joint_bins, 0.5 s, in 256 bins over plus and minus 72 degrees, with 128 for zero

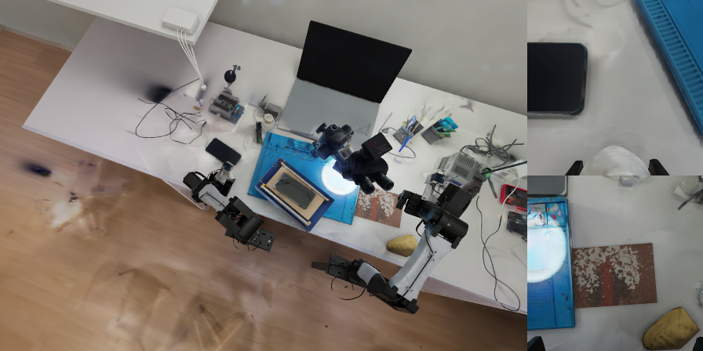R joints -13 78 98 -83 -6 -12, 281 -278 300, 47 0 -88, -1 -100 -1, 95. L joints 69 84 41 -42 45 82, 192 400 64, 68 -19 -71, -26 -97 1, 43. Camera -64 145 1220, 27 10 -96, 34 -94 0

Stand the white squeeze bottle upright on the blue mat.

128 128 128 128 128 128 255 128 128 128 128 128 128 96
